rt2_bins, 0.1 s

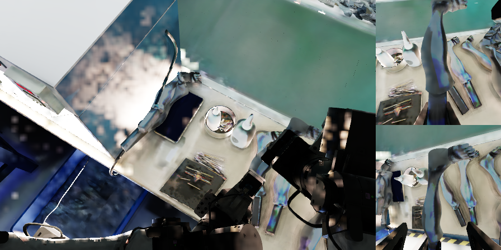R 385 -80 227, 40 26 -88, -9 -94 -32, 79. L 303 -36 146, 80 -14 -58, -18 -98 -2, 22. Camera 150 0 756, 35 20 -91, 50 -87 0

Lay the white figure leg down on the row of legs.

0 128 128 128 128 128 128 40 128 128 128 128 128 128 255
